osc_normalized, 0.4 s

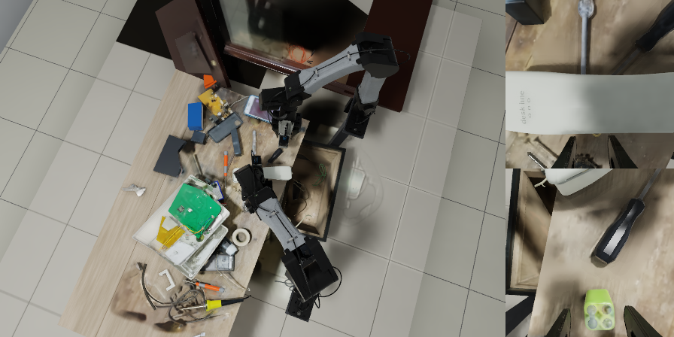R 242 -133 37, -11 40 -91, 98 20 -3, 47. L 275 75 36, 14 -35 -93, -93 -37 0, 30. Camera 215 264 1153, 8 -21 -97, -94 -34 -1

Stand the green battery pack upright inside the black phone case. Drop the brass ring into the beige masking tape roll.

[0.000, 0.002, 0.005, 0.000, 0.000, 0.000, 0.00, -0.019, 0.012, -0.069, 0.028, 0.024, -0.003, 0.34]
